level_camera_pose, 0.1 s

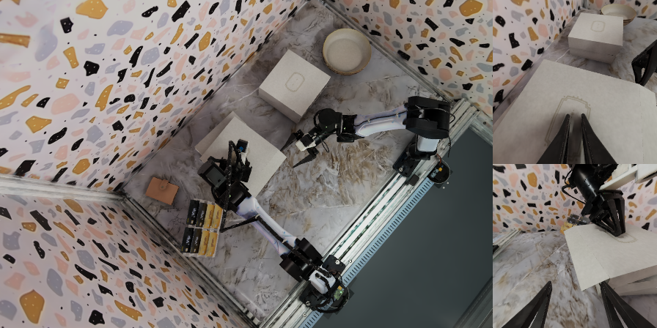R 149 1041 193, -77 20 -60, -61 1 79, 69. L -18 1017 198, 24 63 74, 95 1 -31, 16. Camera 1164, 0 99 16, 100 0 0
R537760298423520440439501579069 L496754299524563574595501469016

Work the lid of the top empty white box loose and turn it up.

R536754298420512441440493580070 L496757299524566572595499469016
